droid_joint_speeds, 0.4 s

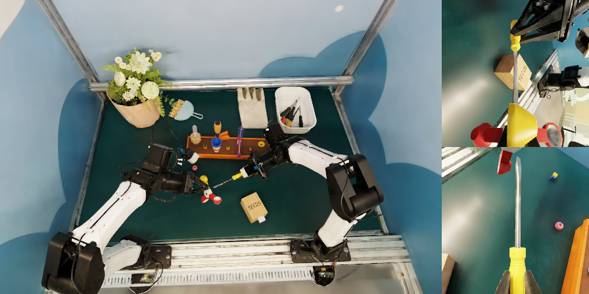R joints 22 102 61 -34 -56 -96, 262 -48 110, -19 81 -55, 85 42 31, 15. L joints -21 70 42 -31 52 -21, 197 87 164, 1 -84 -53, -29 -51 81, 12. Camera -88 44 935, 49 -2 -87, -3 -100 1

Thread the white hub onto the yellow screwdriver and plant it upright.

[0.00, 0.00, 0.00, 0.00, 0.00, 0.00, 1.00, 0.00, 0.01, -0.01, 0.02, 0.02, 0.01, 1.00]
